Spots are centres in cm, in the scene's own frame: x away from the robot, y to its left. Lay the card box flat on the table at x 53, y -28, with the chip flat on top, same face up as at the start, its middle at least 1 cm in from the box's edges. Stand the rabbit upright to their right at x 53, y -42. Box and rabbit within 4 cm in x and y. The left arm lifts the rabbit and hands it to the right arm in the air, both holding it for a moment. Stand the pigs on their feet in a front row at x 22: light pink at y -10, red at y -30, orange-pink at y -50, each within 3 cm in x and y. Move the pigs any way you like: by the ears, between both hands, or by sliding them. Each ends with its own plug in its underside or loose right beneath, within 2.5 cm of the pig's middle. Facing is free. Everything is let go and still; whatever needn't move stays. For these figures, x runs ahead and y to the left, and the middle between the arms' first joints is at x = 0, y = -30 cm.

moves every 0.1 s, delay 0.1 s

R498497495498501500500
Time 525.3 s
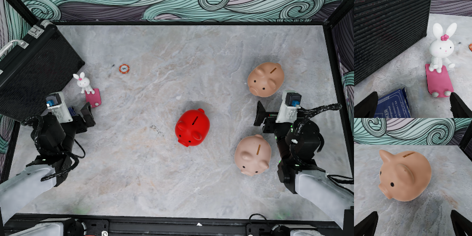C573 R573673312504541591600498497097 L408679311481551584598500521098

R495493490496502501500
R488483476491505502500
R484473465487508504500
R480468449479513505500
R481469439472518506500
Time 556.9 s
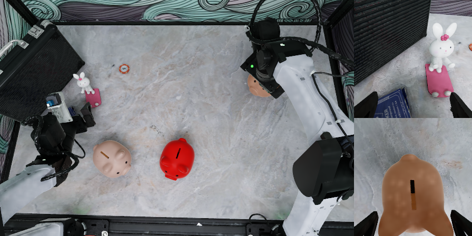C573 R566670331530592525565499424090 L408679311482551584598500521098

R500497500500500500460
R500497500500500500460
R500497500500500500460
R500497500500500500460
R500491500
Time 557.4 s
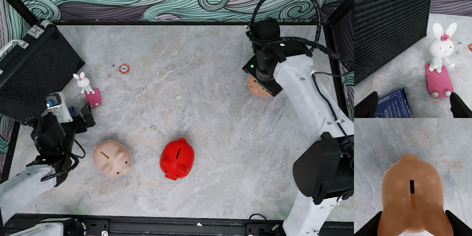C573 R566670331530592525565499424081 L408679311482551584598500521098

R500484500
R499470498
R498459494
R491464473501499499490
R485473453
R479481430501498499490
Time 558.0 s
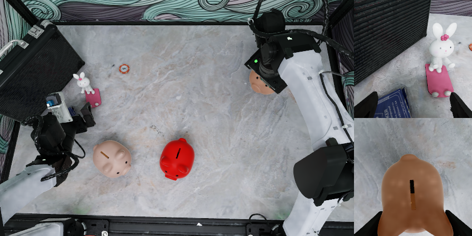C573 R565663325530593523566497425081 L408679311482551584598500521098

R473481425504498500490
R472483427506499500490
R474486431507501500490
R476490432507502500490
R478493430507503499490
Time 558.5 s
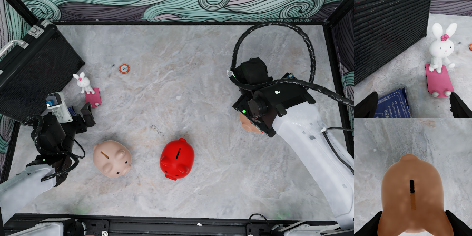C573 R553660295527594522571496430081 L408679311482551584598500521098

R481493432507504499490
R484493434506504498490
R490498445505505498490
R496503453504506497490
R503512471503507497490
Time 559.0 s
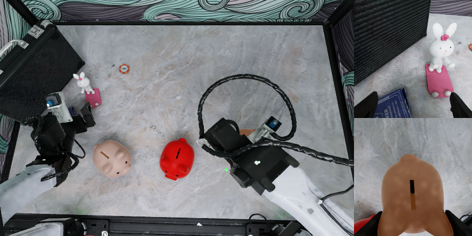C573 R541661268524593526574500433081 L408679311482551584598500521098

R507518485504507496490
R508517496504506497490
R506513502505504498490
R503509505506502499490
R503508505506501499490
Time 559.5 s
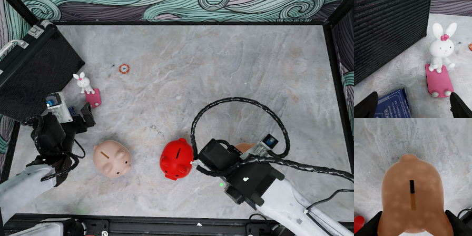C573 R541668262527593524571497429081 L408679311482551584598500521098

R503504505505501498490
R503500505505501498490
R503500503504501498490
R503500502503501498490
R503500502503501498490
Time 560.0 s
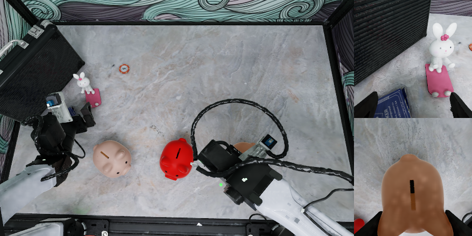C573 R541670262527593526571499429081 L408679311482551584598500521098

R503500502503501498490
R503500502503501498490
R503500502503501498490
R503500502503501498490
R503500502503501498490
R503500501502501498490
R503499500
R502499500
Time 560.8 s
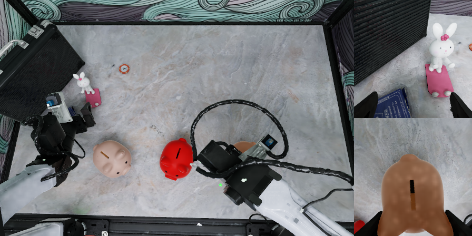C573 R541670263528592527570500429081 L408679311482551584598500521098

R502499500
R502499500
R502499500
R502499500
R502499500
R502499500
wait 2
